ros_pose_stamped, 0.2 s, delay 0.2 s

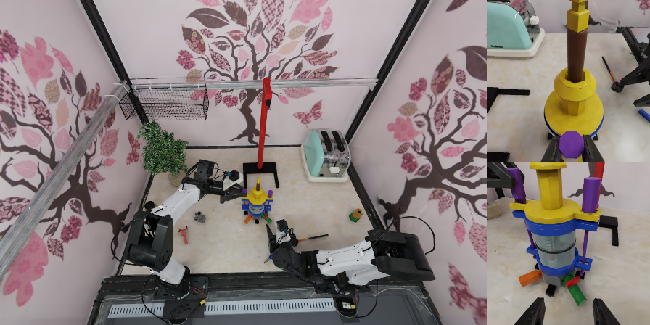R 187 -59 119, 93 25 -25, 26 -97 -1, 42. L 305 61 193, 4 -92 -39, -100 -3 -2, 17. Camera -127 63 894, 65 -1 -76, -3 -100 -1
right_pose: {position: {x: 0.1867, y: -0.0589, z: 0.1191}, orientation: {x: -0.785, y: -0.099, z: -0.605, w: 0.084}}
right_gripper: {position: 0.0417}
left_pose: {position: {x: 0.3048, y: 0.0615, z: 0.1930}, orientation: {x: 0.596, y: -0.585, z: 0.401, w: 0.377}}
left_gripper: {position: 0.0175}

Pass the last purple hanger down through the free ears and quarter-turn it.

right_pose: {position: {x: 0.1866, y: -0.0589, z: 0.1191}, orientation: {x: -0.786, y: -0.099, z: -0.605, w: 0.084}}
right_gripper: {position: 0.0430}
left_pose: {position: {x: 0.3015, y: 0.0603, z: 0.1956}, orientation: {x: 0.591, y: -0.582, z: 0.401, w: 0.388}}
left_gripper: {position: 0.0000}
